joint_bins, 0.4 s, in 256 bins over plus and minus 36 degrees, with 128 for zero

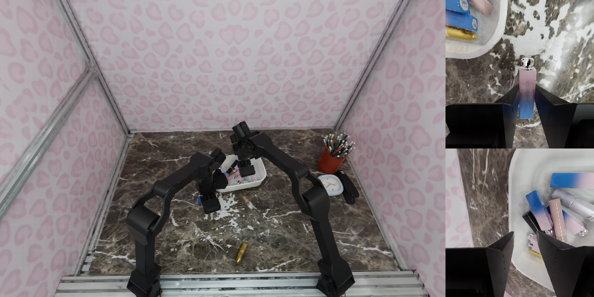R joints -19 133 118 -48 0 104, 486 -18 93, 40 24 -89, -86 -22 -45, 31. L joints 25 111 85 -65 0 40, 306 117 67, 0 1 -100, -95 -31 0, 16. Camera -112 56 884, 64 -1 -77, -2 -100 0

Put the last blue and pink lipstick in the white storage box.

128 129 141 117 128 128 92 128 127 135 120 128 128 0
